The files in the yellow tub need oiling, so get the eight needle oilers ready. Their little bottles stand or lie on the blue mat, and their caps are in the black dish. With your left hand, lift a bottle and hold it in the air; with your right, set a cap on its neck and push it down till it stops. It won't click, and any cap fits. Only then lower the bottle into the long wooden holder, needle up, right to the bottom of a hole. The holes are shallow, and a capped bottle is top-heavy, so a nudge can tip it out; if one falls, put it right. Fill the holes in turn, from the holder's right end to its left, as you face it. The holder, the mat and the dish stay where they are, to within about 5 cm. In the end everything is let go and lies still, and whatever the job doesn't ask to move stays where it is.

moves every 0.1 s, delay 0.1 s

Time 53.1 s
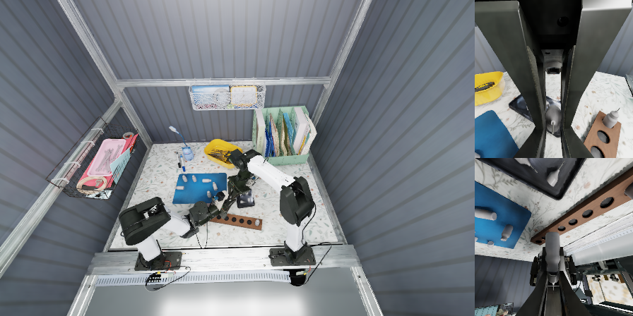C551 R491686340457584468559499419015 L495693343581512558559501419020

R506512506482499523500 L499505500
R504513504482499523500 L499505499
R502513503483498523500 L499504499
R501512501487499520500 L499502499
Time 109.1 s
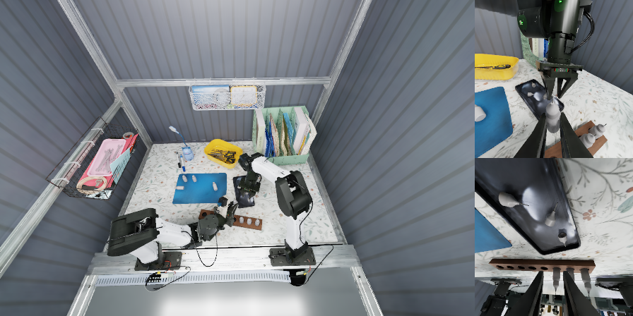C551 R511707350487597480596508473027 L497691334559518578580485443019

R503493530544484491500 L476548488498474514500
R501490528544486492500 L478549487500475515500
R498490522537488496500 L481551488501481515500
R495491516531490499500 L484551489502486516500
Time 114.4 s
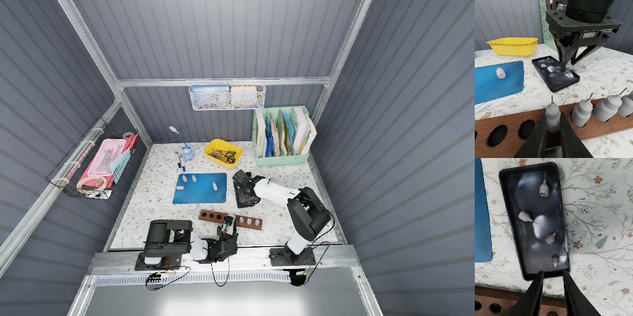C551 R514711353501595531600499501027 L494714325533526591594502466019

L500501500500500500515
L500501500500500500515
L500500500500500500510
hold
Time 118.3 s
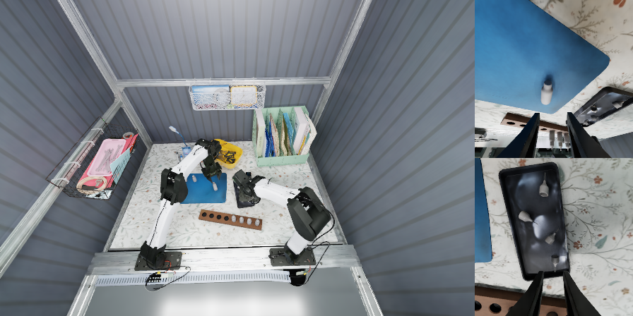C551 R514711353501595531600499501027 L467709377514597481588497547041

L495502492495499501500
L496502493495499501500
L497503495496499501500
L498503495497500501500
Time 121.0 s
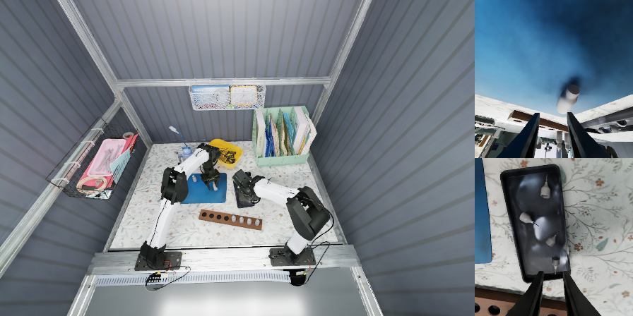C551 R513712354500595532600499502027 L463716369509594466587509548041

R502521499 L509512526514499494500
R504521496 L508513526513500495500
R504519496 L508515526513500496500
R503515497498500500500 L507515525512500496500
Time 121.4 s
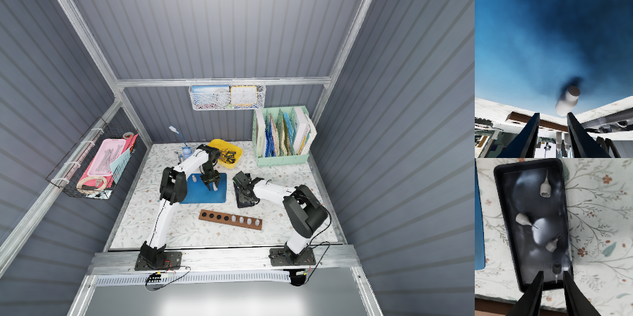C551 R513716354500594533600499503027 L464717369511594467587507548041

R502513497 L506516524511500496500
R503511496 L505515524511500497500
R504510495 L504514524511500498500
R504508494 L506512525512500497500
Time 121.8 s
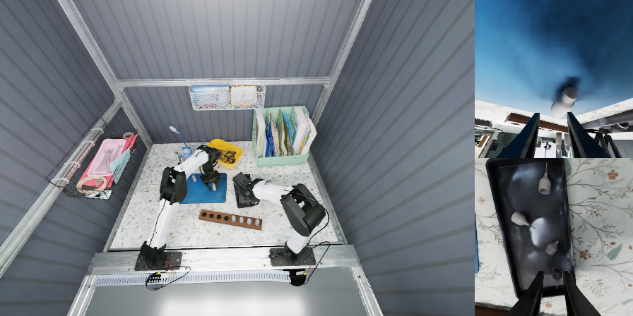C551 R513718355500594533600499503027 L464718369511593466587507548041

R504507495 L506512526512499497500
R504506495 L507512525512499496500
R504506495 L507510525512499496500
R504506495 L508507523511500496500
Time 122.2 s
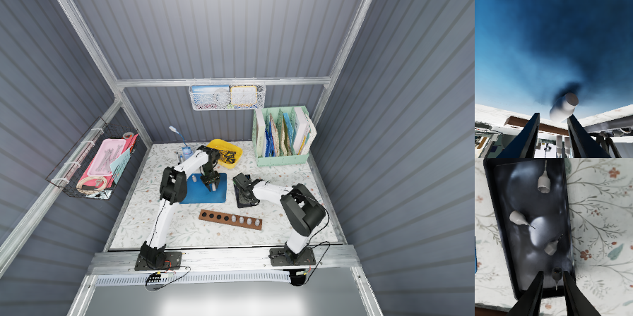C551 R513719354500594533600499503027 L463720369510594467587507548041

R503504496 L508503521510500496500
R501502498 L508501517508500497500
L506500513506500497500
L505499509504500498500
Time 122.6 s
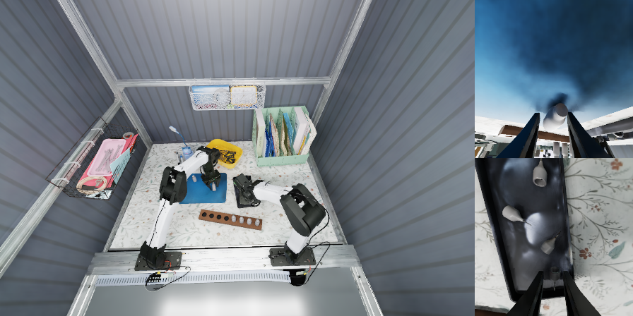C551 R514720353500595531600499502027 L464721373512596473587503549041

L503498506503500498500
L502498503
L501498501
L501497500
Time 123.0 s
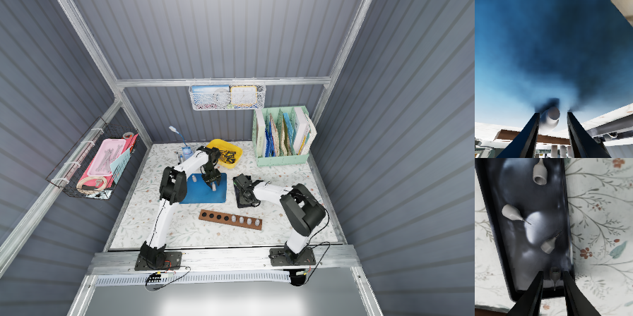C551 R514720353500595531600499503027 L465722375513596476587500549041

L500497499
L500497499
L500497499
L499497499
L499498499
L499498499
L499498499
L500498499
L499498499
L500498499
L500498499
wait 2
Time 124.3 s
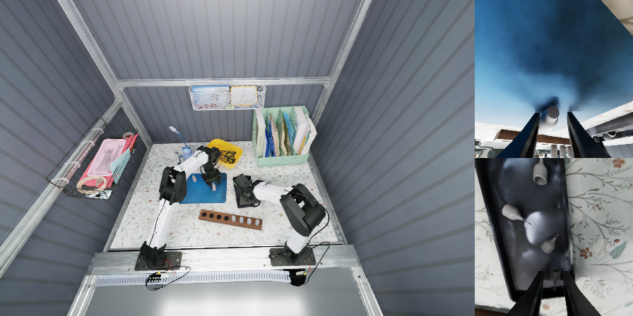C551 R514720353500595531600499503027 L465721375514596477587499549041

hold
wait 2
R502497498499500499500 L499496497498500501500
R504495496498500498500 L498492495497500502500
R504488496498500498500 L497484494497500502500
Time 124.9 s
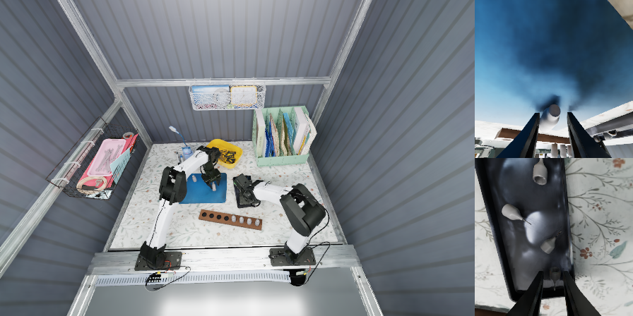C551 R514721353500595531600499503027 L465721374513596476587500549041

R503481497 L498479495
R500473501 L499477497
R497467505 L500474499
R495470507503500502500 L502478503501500499500
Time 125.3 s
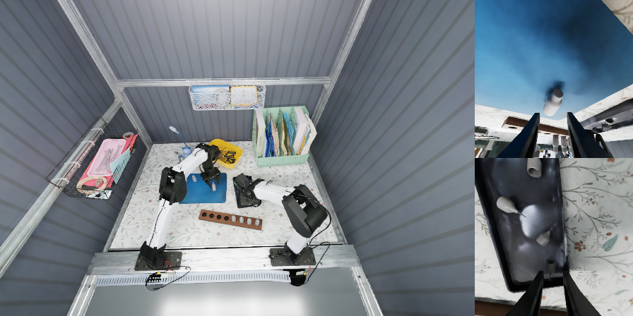C551 R516718351502596528600497503027 L465714374513596474587501549041

R495476507503500502500 L502487503501500499500
R497484504 L501497500
R498488503
R497489504 L501501501
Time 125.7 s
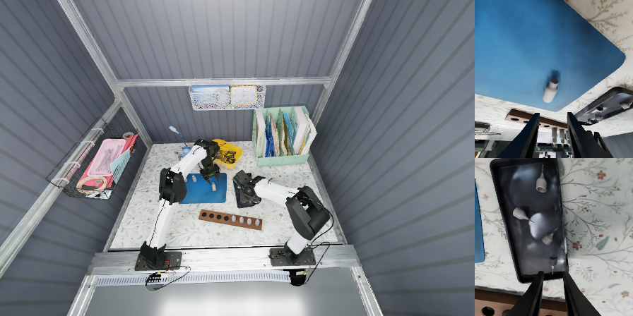C551 R515713352501596529600498503027 L465709375513596476587500549041

R497489504 L501502501
R497488505 L501503502
R496488505 L501503502
R496490505 L501503501
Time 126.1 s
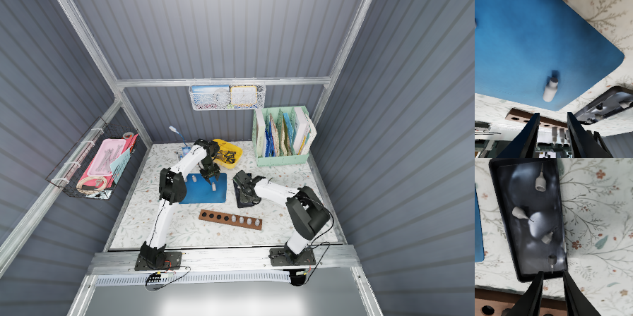C551 R515713352501596529600498503027 L465709375514596477587500549041

R498494503 L501504500
L500505499
L500505499
L500506499
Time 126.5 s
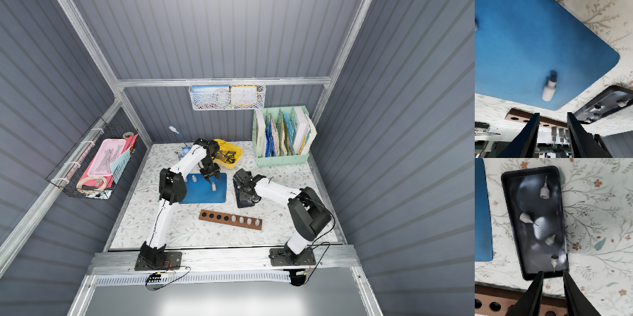C551 R514710353500595531600499503027 L465708375514596477587499549041

L500505499
L500505499
L500505499
L500505499
L500504499
L500502500
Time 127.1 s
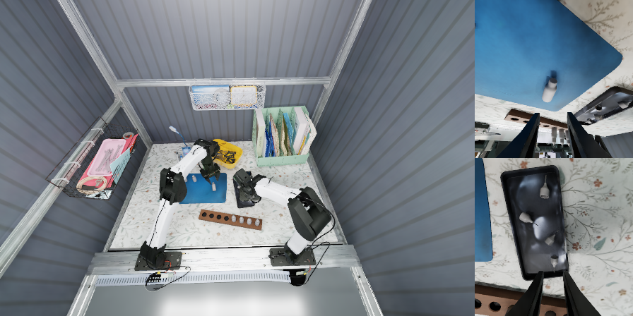C551 R514710353500595531600499503027 L465709375514596477587500549041

hold
hold
hold
hold
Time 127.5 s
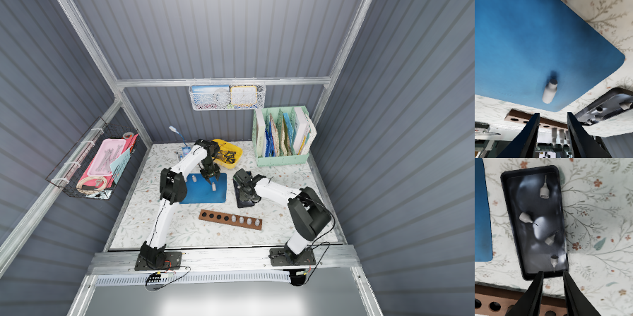C551 R514710353500595531600499503027 L465709375513596476587500549041

hold
R499502502501501501500 L501501501501499500500
R499505504501502501500 L501502503502498499500
R499510504501502502500 L500503503502496499500
R499516503 L499503502502495499500
R501522501 L499499504503494499500
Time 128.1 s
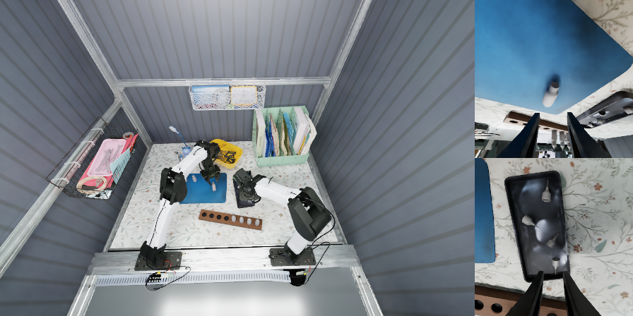C551 R513710354499595533600500503027 L465712375513596475587502550041

R502525499 L499494506505494498500
R502525499 L499495508506495497500
R502524498498502499500 L499498507506496497500
R502521498498502499500 L501499508507497497500
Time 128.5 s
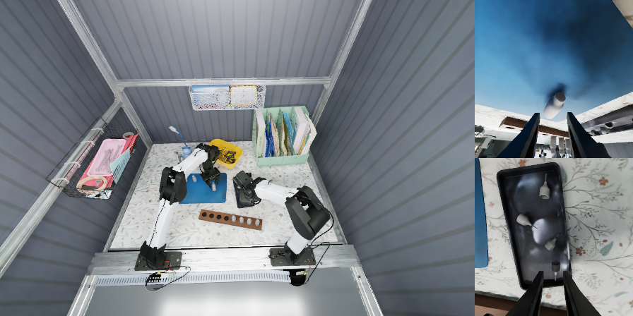C551 R514715354499594533600501502027 L464718374512596473585504553041

R502519498498501498500 L502499508507498497500
R503517497497501498500 L502497508506498497500
R504515496497501498500 L502494507506498497500
R504514495497501498500 L502496506505499497500
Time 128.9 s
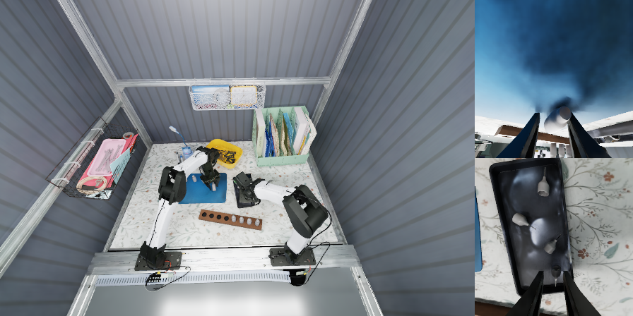C551 R514717355499594533600500502027 L463721373512596473584504553041

R504513495497501498500 L502498506505499498500
R504512496497501498500 L501498505504499498500
R503512496497501498500 L501499505504499498500
R503512496497501499500 L501499505503499499500
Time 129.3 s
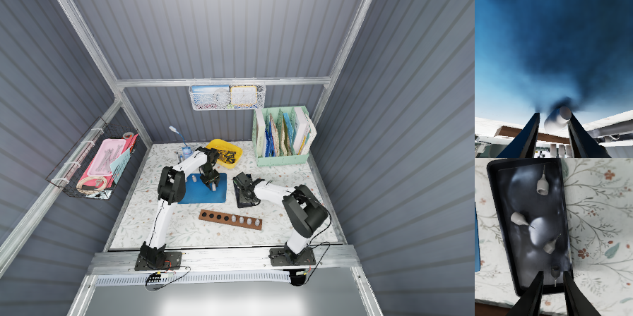C551 R514718354499594533600500502027 L463722373513596474584503554041

R503512496497501499500 L501499505503499499500
R503510496498501499500 L501499505503499499500
R502506498 L501499505503499499500
L501499505503499499500
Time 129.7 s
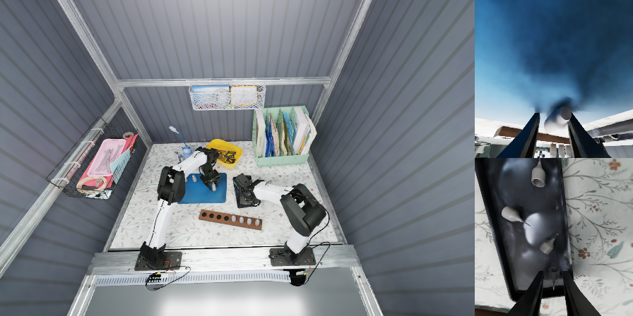C551 R515720353501595531600499502027 L463722373514596475584502554041

L501499505503499499500
L501499505503499499500
L501499505503499499500
L501499505503499499500
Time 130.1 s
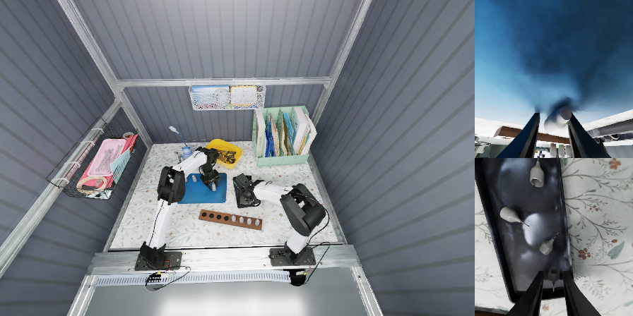C551 R515720354501595531600499501027 L463722373514596475584502554041

L501497505
L501496506
L501496508
L502496510503499499500
L502496510503499499500
L502496508
L500498505
L499499504
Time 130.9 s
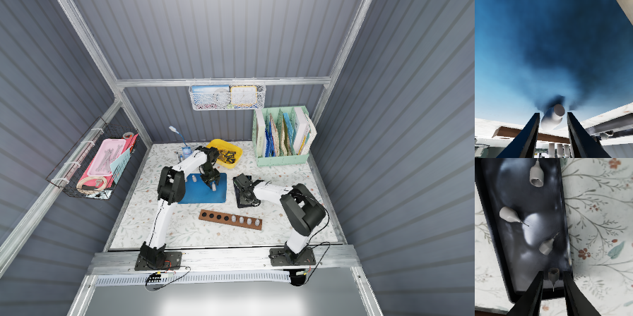C551 R515720354501595531600499501027 L464721375515596477584500554041

L499499504
L499499503
L499499502
hold
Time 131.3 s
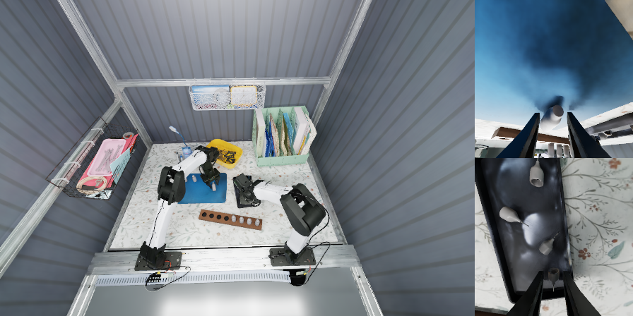C551 R515720354501595531600499501027 L464721375515596477584500554041

hold
hold
hold
hold
